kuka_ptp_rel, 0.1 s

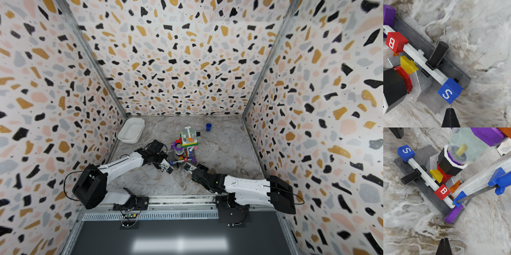R joints 70 59 26 -10 32 -8, 178 -76 116, 72 39 -58, 68 -56 47, 0. L joints -33 81 46 -31 12 99, 234 105 79, 22 -41 -89, -64 62 -44, 0. Camera -138 -48 898, 64 -2 -77, -1 -100 1

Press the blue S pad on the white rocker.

R: PTP_REL {A1 0.04, A2 -0.02, A3 -0.05, A4 -0.09, A5 0.02, A6 0.01}
L: PTP_REL {A1 -0.04, A2 -0.04, A3 0.06, A4 -0.11, A5 0.00, A6 -0.27}
